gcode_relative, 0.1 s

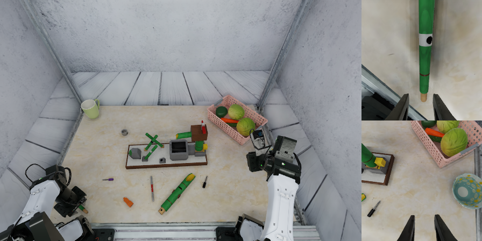R 257 -356 201, 66 11 -74, 17 -99 1, 26. L 112 369 35, -2 -1 -100, 84 -55 -1, 34. Camera -127 -64 881, 65 0 -76, -1 -100 0

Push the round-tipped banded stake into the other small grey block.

T2 G91 G1 X0.0 Y-0.3 Z-2.9 A0.0 B0.0 C0.0 S33.6
